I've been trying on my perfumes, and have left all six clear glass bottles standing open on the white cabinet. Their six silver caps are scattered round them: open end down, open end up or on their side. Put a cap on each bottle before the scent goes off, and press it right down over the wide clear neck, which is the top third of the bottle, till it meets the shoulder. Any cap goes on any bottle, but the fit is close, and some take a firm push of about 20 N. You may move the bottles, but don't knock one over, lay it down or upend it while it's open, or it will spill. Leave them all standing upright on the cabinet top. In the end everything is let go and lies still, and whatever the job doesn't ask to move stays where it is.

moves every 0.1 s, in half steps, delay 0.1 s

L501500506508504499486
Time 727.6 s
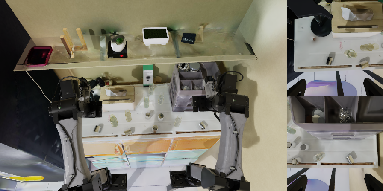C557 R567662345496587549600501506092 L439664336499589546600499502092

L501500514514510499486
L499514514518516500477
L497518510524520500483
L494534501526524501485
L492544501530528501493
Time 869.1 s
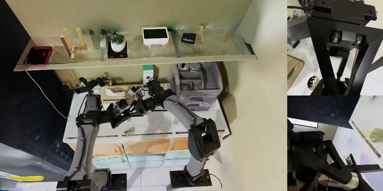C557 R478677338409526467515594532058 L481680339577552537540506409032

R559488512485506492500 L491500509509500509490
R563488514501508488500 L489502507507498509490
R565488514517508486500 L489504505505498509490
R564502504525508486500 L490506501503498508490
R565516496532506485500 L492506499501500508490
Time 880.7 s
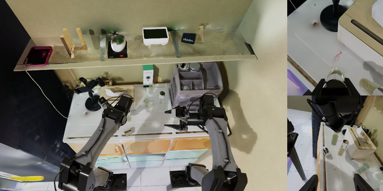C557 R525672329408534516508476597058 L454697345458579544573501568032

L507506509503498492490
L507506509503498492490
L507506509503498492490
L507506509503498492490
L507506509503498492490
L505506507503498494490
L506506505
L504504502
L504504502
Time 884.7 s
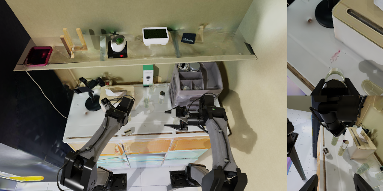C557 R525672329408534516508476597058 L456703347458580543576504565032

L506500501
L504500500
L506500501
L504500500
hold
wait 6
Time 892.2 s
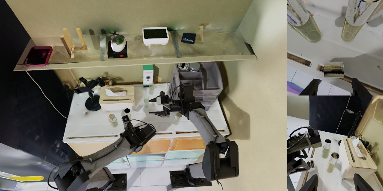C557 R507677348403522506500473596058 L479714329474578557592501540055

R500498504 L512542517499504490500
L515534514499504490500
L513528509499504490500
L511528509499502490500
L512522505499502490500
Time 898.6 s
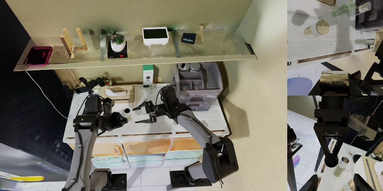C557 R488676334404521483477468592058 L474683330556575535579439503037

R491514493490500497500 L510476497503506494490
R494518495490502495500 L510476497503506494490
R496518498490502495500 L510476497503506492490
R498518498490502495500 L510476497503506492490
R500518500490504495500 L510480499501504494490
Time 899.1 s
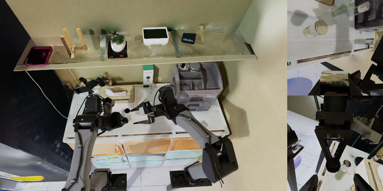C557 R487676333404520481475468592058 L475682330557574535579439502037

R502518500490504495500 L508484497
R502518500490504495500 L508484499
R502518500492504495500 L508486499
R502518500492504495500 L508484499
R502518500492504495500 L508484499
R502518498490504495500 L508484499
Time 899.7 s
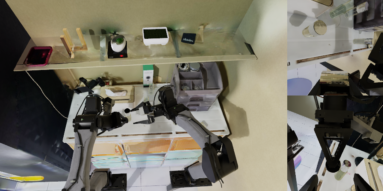C557 R486675333404520481476468592058 L475682330557574535579438501037

R502518498490504495500 L508486499
R502518498492504495500 L508486499
R502518498492502495500 L506490497
R502520498492502495500 L506492497
R502518498492502495500 L506492497
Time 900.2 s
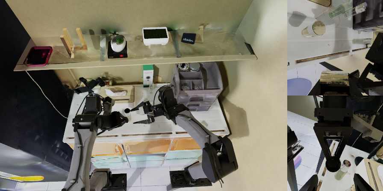C557 R486675333404520482476469592058 L475681330558574535578438501037

R502518496492502495500 L506492499
R502518496492502495500 L506492499
R502518496492502495500 L506492499
R502518496492502495500 L506492499
R502518496492502495500 L506492499
R502518496492502495500 L504494498
R502514498494502495500 L504496498
R502508498
R502506498
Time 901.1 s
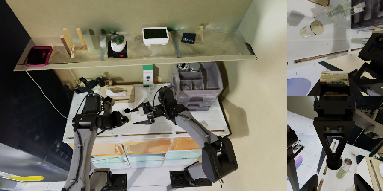C557 R487677333404521482476470593058 L475680330559573534578437501037

R502504498
R502504498
R502504496
R502504498
R502504496
R502504496
R502504496
R502504496
R502504496
R492504499498502500500
R482502502
R466502499
R456496500504504502500
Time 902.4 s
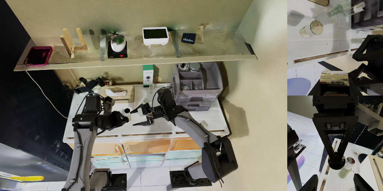C557 R485679332404522481476474594058 L475680330559573534578437501037

R463496504506504505500
R467496507506506505500
R473494511506506505500
R471494507506504505500
R479492508506502505500
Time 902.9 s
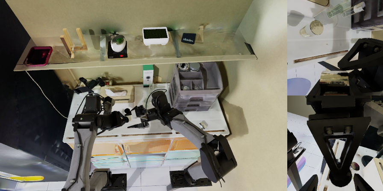C557 R479680330404523481476476594058 L475680330559573534578437501037

R483492508506502505495
R485494507506502505495
R483494504508500505500
R485494505508500505494
R489494507508500505494
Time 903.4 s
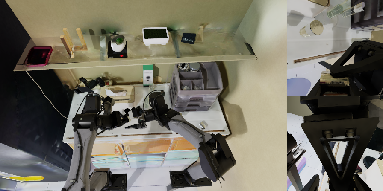C557 R476681329405523480475478594051 L475680330559573534578437501037

R491488509508502505495
R491484509510502505500
R491484509510500505500
R493484509509500507500
R493486509509500507493
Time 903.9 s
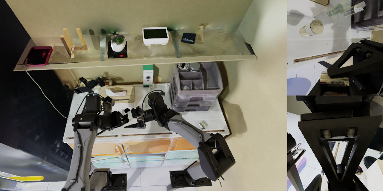C557 R476682329405524481475478594047 L475680330559573534578437501037

R493486507512500505493
R495486508510498505460
R495486506510498505460 L498498504
R496486502507496507469 L497498508
R496486502507496507469 L497498508
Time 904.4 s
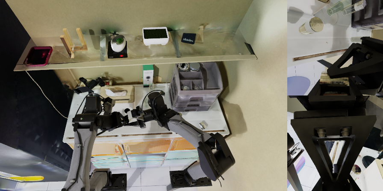C557 R475682330405524482476477594032 L476681329559574532577437502037

R496486502508496505469 L499498508
R496486502507496507490 L499498508
R496486502507498507490 L499498508
R496486502507496507490 L497496508
R496486502507496507490 L497498508
R496486502507496507490 L499498508
R496486502507496507490 L499498508
R496486502507496507490 L499498508
R496486502507496507490 L497496508
R496486502508498505490 L497498508
R496486502508498505490 L499498508
R496486502508498505490 L499496506
R496486502508498505490 L499496506
R496486502508498505490 L499498508
R496486502508498505490 L499498506504500500522
R496486502508498505490 L499498506504500500522
R496486502506498505490 L499498506504500500519
R498490502 L499498506
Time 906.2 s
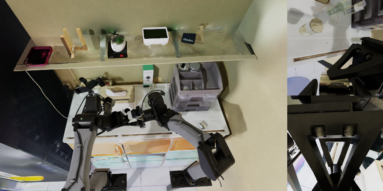C557 R475681329404523482476475594032 L476680330559573533577437502057

R500492504 L500498504
R500492502
R502500502500500498490 L497498490498502500500
R504508502496502496490 L494494477492504497500
R504508502 L485482466492504497500
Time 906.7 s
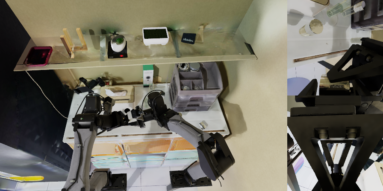C557 R475681329404522481475474593032 L475680330559573534577437500057

R504506502494502495490 L476476459488504497500
R504506502494502495490 L458474460490496499500
R504506502496502496490 L445476464490492499500
R504506502496502496490 L432488473492480499500
R504504502494502495490 L428496481492474499500
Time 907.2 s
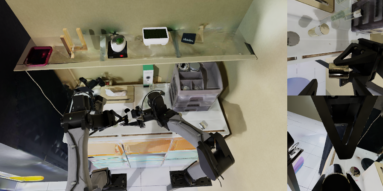C557 R475681329404522481475473593032 L466673328556573539578437505057

R504504502494502495490 L451504483492480497500
R513482495494500497490 L449502487492476495500
R523462490494496499490 L442500494494470495500
R523458490494496501490 L448500495494472495500
R526460501497506494490 L452502493495474493500
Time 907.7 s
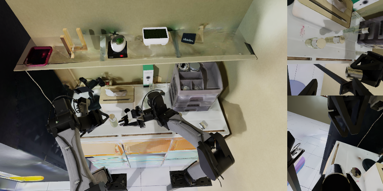C557 R475679329405522478473474593032 L450672329545573551575438523057

R533470513497518486490 L453502491493472493500
R536474524501526474490 L457502492495472493500
R539482532503534466490 L471502491495480493500
R535504536502536456490 L489502493495488493500
R531530537501538448490 L497502494495494493500
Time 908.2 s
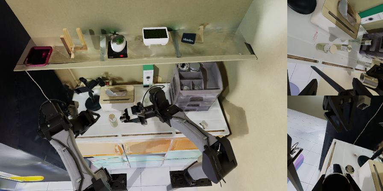C557 R478674332406532488480474594032 L442672329539573556571437533057

R533538537501538444490 L501502494497496494500
R535540538502538442490 L501502494496496496500
R537540536504536442490 L503504492496496496500
R541540536504536442490 L505504492497496494500
R545540537502538440490 L505504492496496496500
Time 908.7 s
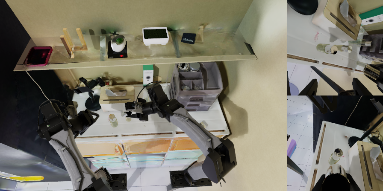C557 R480676339417556508491472596032 L442672329539573556570437533057

R547534537500540442490 L503502492496498496500
R551530537502540442490 L503504492496498496500
R555530536504540442490 L505504492496498496500
R557530536504540442490 L505502492496498496500
R559526536504540442490 L505502492496498496500
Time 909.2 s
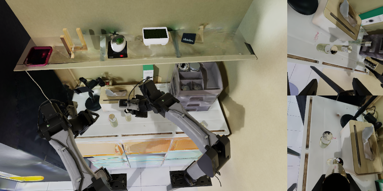C557 R482678346436574523498468595032 L442672329539573556570437534057

R561524536506540442490 L505504492496498496500
R565522535508540442490 L505504492496498496500
R567522533508540440490 L505502492496498496500
R567520533508540440490 L503504492496498496500
R569518535508540440490 L503504492496498496500
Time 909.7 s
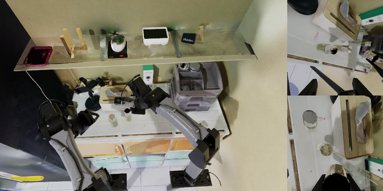C557 R485680353467587538504461592032 L442672329539573556570437534057

R571518535508540440490 L505502492496498496500
R573516539508538442490 L505502492496498496500
R570514541507536444490 L505504492496498496500
R568516547506534454490 L503504492496498496500
R564514546504532462490 L503504492496498496500
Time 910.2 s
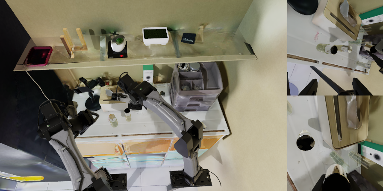C557 R488683362494589545508456589032 L442672329539573556570437534057

R561510536503526472490 L505502492496498496500
R551512529502522482490 L505504492496498496500
R550514525501520490490 L505504492496498496500
R542514526501520494490 L505504492496498496500
R534516523500518496490 L505504492496498496500
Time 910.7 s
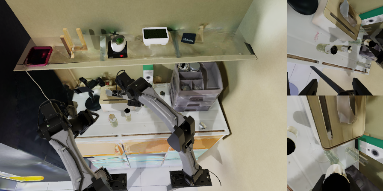C557 R490685368503589546512454588032 L442672329539573556570437534057

R532520521502516496490 L505504492496498496500
R534520519502516496490 L505504492496498496500
R539520516500516496490 L505502492496498496500
R541510512500516498490 L505502492496498496500
R543506510500516498490 L505502494
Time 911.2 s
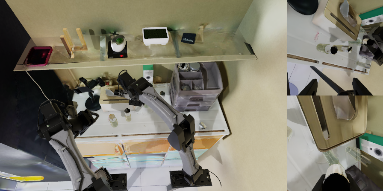C557 R492689370504589545514455588032 L442672329539573556570437534057

R540502506500514496490 L505502494
R534494503502512496490 L503502494
R530490503504512498490 L503502494
R530490503504512498490 L505502494
R530490501502510496490 L505502494
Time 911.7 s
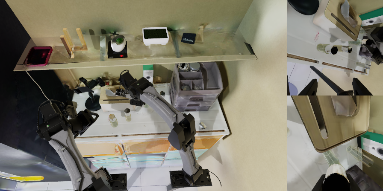C557 R493691371505590544516456588032 L442672329538573556569437535057

R532486501502510496490 L505502494
R532486501504510496490 L507502495
R532486501504510496490 L505502494
R532486501504510496490 L505502494
R532484501504510496490 L505502494
R532484501504510496490 L505502494
R530482501504510498490 L505502494
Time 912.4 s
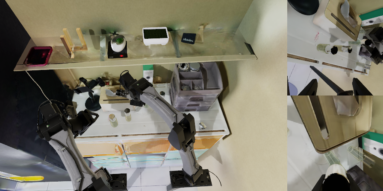C557 R493692371505590544516456588032 L442672329538573556569437535057

R528480501504510498490 L504502496
R528480501504510498490 L504502496
R526480501504510498490 L502502498
R526480501504508498490
R526480501504508498490
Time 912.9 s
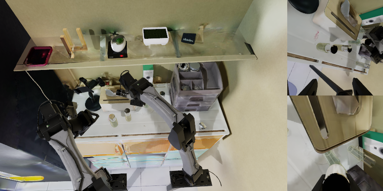C557 R493692371506590543517456588032 L442672328539573556569436535057

R526480501504508496490
R526480501504508496490
R526480501504508496490
R526480501504508496490
R517480508506508503490
R509480515507506509490
R515484515507506507490
R519488516507506507490
R523494514506506505490
R525498514504508504490
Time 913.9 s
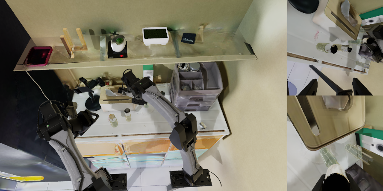C557 R496691373506589545521455587032 L442672328539573556569436535057

R525498514506506505490
R523500512504506504490
R517498510506506505490
R511494513506504505490
R509496511506504505490
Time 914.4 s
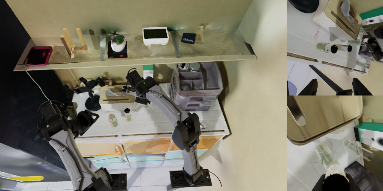C557 R500693375507589545524455586032 L442672328539573556568436535057

R509496513506504505490
R511498509507508509490
R511498507507510511490
R510498503506524517490
R508498505504536522490
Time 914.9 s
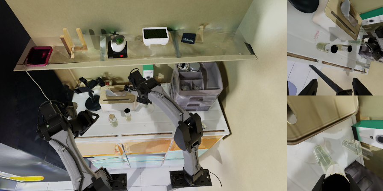C557 R502693376506588547529453584032 L442672328539573556568436535057

R504500502503544526490
R504500502503548528490
R504500502503550530490
R504502502503552530490
R504502500503550530490
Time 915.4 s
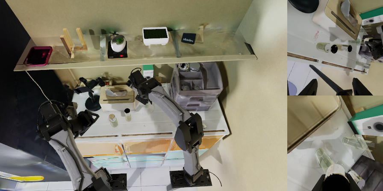C557 R503693377506588547558458570032 L442672328539573556569436535057

R500502500503550532490
R500502500503550532490
R502500500503550532490
R504500500503550532490
R504500502503550530490
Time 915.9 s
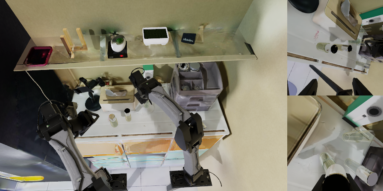C557 R502694377505588547580468551032 L442672328539573556569436535057

R504498502503550530490
R504498500503550530490
R504498502503550530490
R504500502503550530490
R506500503503550530490
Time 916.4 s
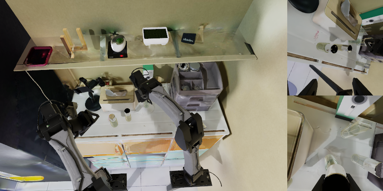C557 R503694377505588547596483522032 L442672328539573556569436535057

R504500502503550530490
R504498502503550530490
R504498502505550531490
R504498502505548529490
R504496502505546529490
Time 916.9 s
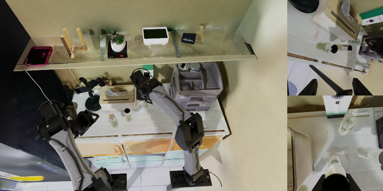C557 R503695377504589546600499492032 L442672328539573556569436535057

R502496502504532520490
R502500502503518514490
R498504500501508508490
R496508496499502506490
R496514496
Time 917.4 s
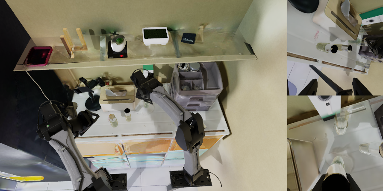C557 R503694378503588547598507480032 L442672328539573556569436535057

R496520496496500502490
R496520496
R498520496
R499526492492498495490
R499530490493496493490
R501530490493496493490
R501530492493496493490
R503530492493498493490
R501530490493498493490
R501530490493498493490
R503530492491498493490
R503530492493498493490
R503530492493498493490
R501530490493496493490
R503530492493498493490
R503530492493498493490
R503530492493498493490
R501530492491498493490
R504498498498500498490
R506466505504504504490
R504464502
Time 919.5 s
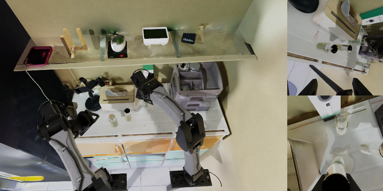C557 R503694378503588548598508480032 L442672328539573556569436535057

R504464500
R503472492498496496490
R499478486497488492490
R497478488497480488490
R497486488496472482490
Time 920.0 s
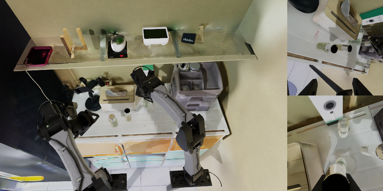C557 R502689379501586551598510481032 L442672328539573556569436535057

R503488492497464472490
R504488496499460466490
R503494494498454462490
R501500494496452459490
R497502494496450459490
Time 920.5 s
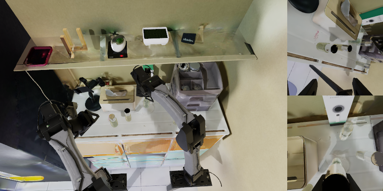C557 R502686379501586551600497502032 L442672328539573556569436535057

R495504493496450459490
R493512493494450457490
R493514493494450457490
R492516495494448457490
R492520495492448457490
